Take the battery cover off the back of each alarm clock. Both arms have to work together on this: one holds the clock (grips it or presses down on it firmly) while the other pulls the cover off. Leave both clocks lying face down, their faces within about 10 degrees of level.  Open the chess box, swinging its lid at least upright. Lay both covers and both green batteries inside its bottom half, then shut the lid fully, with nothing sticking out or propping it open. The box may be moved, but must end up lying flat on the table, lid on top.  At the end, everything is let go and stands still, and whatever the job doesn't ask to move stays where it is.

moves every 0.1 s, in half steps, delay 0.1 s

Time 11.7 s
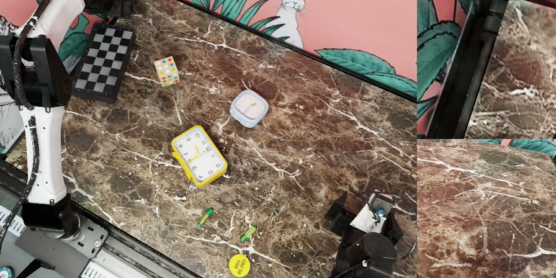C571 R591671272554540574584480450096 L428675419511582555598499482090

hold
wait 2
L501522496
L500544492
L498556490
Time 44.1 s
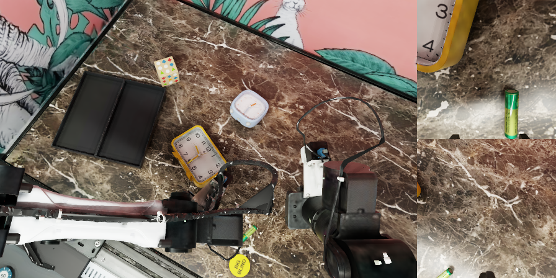C571 R544646275498588548600500503000 L493676268510596524579507439042

L520502483490500493500
L514502489493500496500
L510502493
L504502496
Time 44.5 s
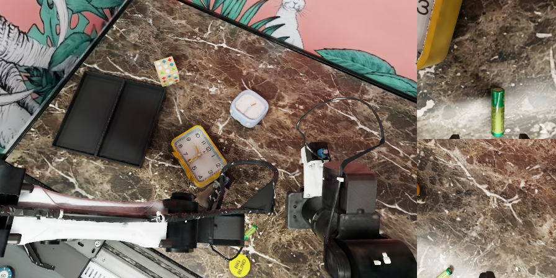C571 R544647275499588548600500503000 L495676266513597520580501439042

hold
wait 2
L500510500
L500520500
L503540497500500500493
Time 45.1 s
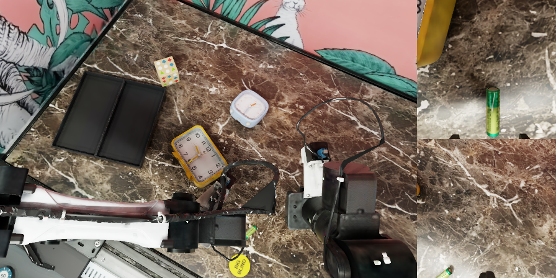C571 R544647275499588548600500503000 L496677265514597519580501439042

L503556497501498501493
L499564496501498501495
L497562497
L497546500
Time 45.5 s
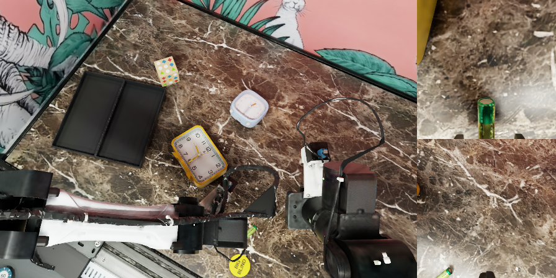C571 R544647275499588548600500503000 L497684264513597519580501440036

L499534501
L497522503
L494516503
L490512504
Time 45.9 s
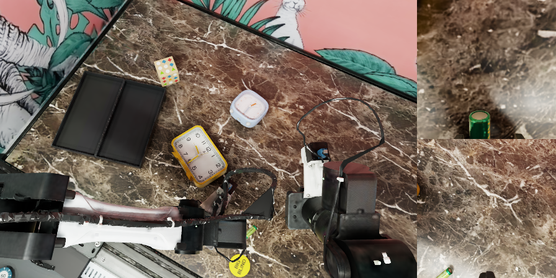C571 R544647275499588548600500503000 L498688264515597519580499440036

L487510504
L484510504
L484512504
L486510503
